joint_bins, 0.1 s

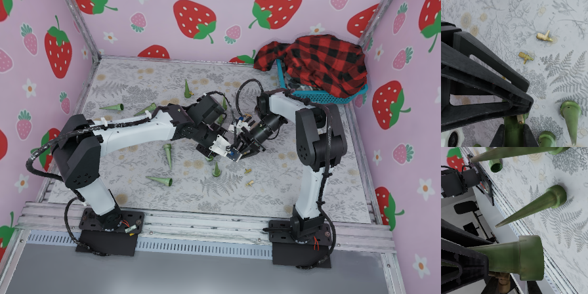R joints 20 112 76 -83 -55 -19, 211 -83 117, -54 68 -50, 9 -55 -83, 22. L joints -51 96 71 -34 16 73, 225 -49 130, 8 -56 -82, -76 50 -42, 16. Camera -186 -38 876, 49 1 -87, 6 -100 2

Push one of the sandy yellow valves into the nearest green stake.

125 130 135 126 137 125 62 127 125 125 128 128 127 0
